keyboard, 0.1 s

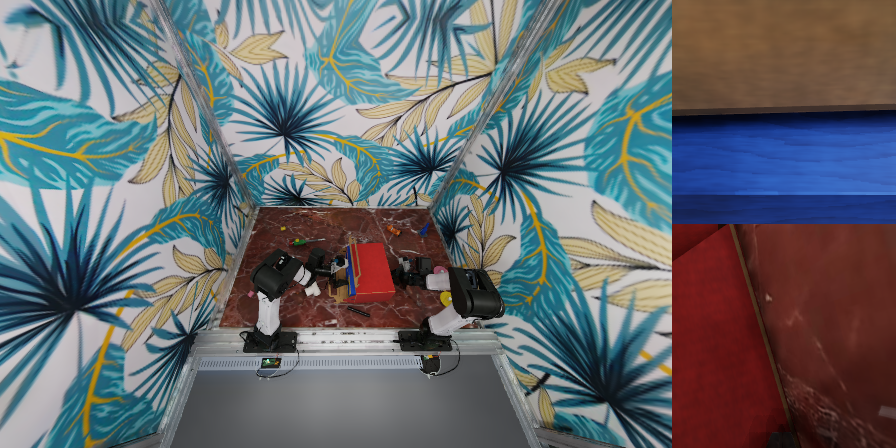R 259 871 381, -73 57 38, 51 82 -26, 0. L 73 830 372, 95 30 3, 3 0 -100, 87. Camera 890, 1 78 63, 100 -2 0

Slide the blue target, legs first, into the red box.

L> x41
